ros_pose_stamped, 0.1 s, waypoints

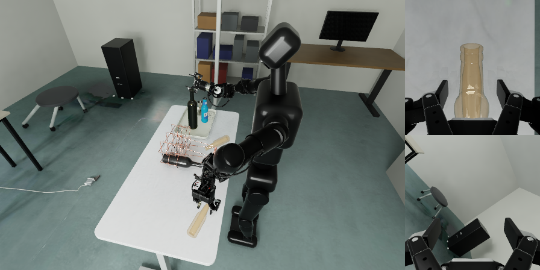R 626 -497 284, 98 -15 13, -19 -54 82, 87. L 248 383 32, 3 17 -98, -98 21 0, 67. Camera 101 954 1020, 21 -74 -64, -96 -27 0
right_pose: {position: {x: 0.6262, y: -0.4968, z: 0.2836}, orientation: {x: 0.604, y: 0.265, z: 0.635, w: 0.402}}
right_gripper: {position: 0.0874}
left_pose: {position: {x: 0.2480, y: 0.3832, z: 0.0321}, orientation: {x: -0.628, y: 0.774, z: 0.055, w: 0.067}}
left_gripper: {position: 0.0670}

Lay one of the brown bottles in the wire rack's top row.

left_pose: {position: {x: 0.2510, y: 0.3822, z: 0.0259}, orientation: {x: -0.625, y: 0.776, z: 0.054, w: 0.070}}
left_gripper: {position: 0.0663}
